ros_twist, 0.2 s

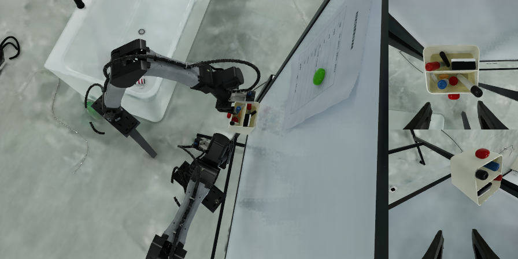R 189 -225 1042, 67 -9 -74, 71 35 61, 38. L 331 -141 1061, 26 -51 -82, -89 -45 0, 59. Camera -48 -246 1976, 21 18 -96, 64 -77 0

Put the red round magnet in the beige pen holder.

finished: true
